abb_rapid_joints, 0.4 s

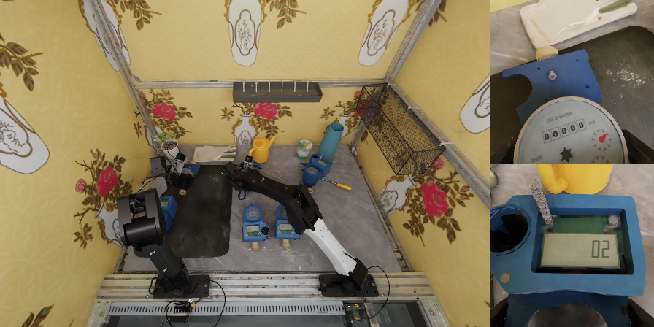R joints 48 149 130 -48 40 55, 464 55 56, 68 -20 -71, -26 -96 2, 86. L joints 16 101 62 -11 24 29, 445 361 102, 67 -23 -71, -35 -93 -3, 78. Camera -138 65 883, 65 1 -76, 0 -100 -1
T_ROB_R: MoveAbsJ [48.3,148.7,130.4,-48.2,39.7,54.8], vmax, fine, tool0;
T_ROB_R: g_MoveTo 85.9;
T_ROB_L: MoveAbsJ [15.5,100.9,61.7,-11.3,24.2,28.6], vmax, fine, tool0;
T_ROB_L: g_MoveTo 78.2;

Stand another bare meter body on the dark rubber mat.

T_ROB_R: MoveAbsJ [48.3,148.2,129.7,-48.2,39.5,54.4], vmax, fine, tool0;
T_ROB_R: g_MoveTo 71.0;
T_ROB_L: MoveAbsJ [15.5,100.9,61.9,-12.1,27.3,29.0], vmax, fine, tool0;
T_ROB_L: g_MoveTo 57.8;
